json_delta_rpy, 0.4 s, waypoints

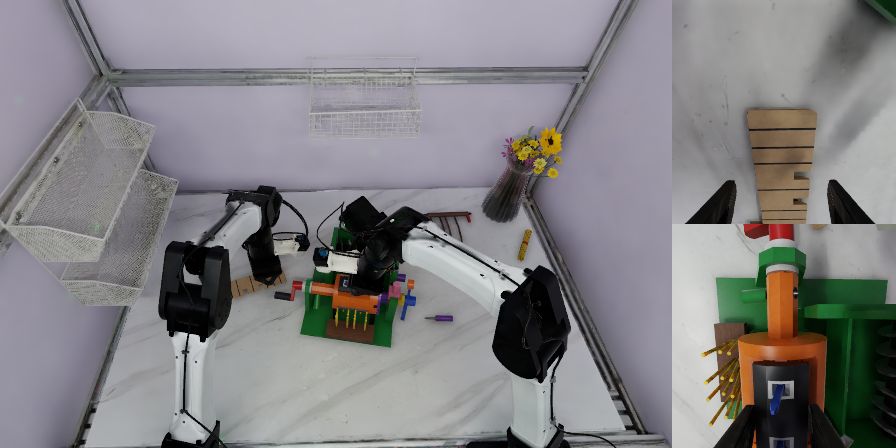R 329 1 136, 13 26 -96, 98 -18 9, 35. L 427 221 45, 1 3 -100, -94 -33 -2, 65. Camera -116 60 878, 64 -2 -77, -2 -100 0

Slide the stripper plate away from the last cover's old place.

{"right": {"position": {"x": -1.7, "y": -7.0, "z": -13.4}, "rotation": {"roll": -2.9, "pitch": 1.0, "yaw": 0.0}, "grip": 0.00}, "left": {"position": {"x": -0.1, "y": 0.0, "z": -1.1}, "rotation": {"roll": -0.2, "pitch": 0.1, "yaw": -0.2}, "grip": 0.69}}
